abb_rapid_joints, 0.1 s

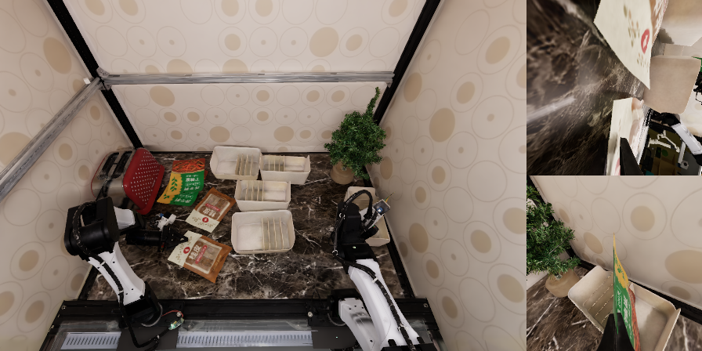R joints 4 47 29 -9 50 33, 264 -418 211, 62 -73 -29, -79 -58 -21, 0. L joints 20 113 48 -51 60 29, 251 254 21, 12 -88 -46, 8 -45 89, 11. Camera -123 -58 889, 63 0 -78, 0 -100 0
T_ROB_R: MoveAbsJ [4.2,46.9,29.5,-8.8,50.5,33.2], vmax, fine, tool0;
T_ROB_R: g_MoveTo 0.2;
T_ROB_L: MoveAbsJ [20.1,112.6,47.9,-50.7,59.6,28.6], vmax, fine, tool0;
T_ROB_L: g_MoveTo 10.6;

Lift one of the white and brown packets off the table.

T_ROB_R: MoveAbsJ [5.3,48.0,27.3,-5.8,53.0,32.4], vmax, fine, tool0;
T_ROB_R: g_MoveTo 32.0;
T_ROB_L: MoveAbsJ [19.9,111.9,48.0,-49.8,59.6,27.3], vmax, fine, tool0;
T_ROB_L: g_MoveTo 0.0;
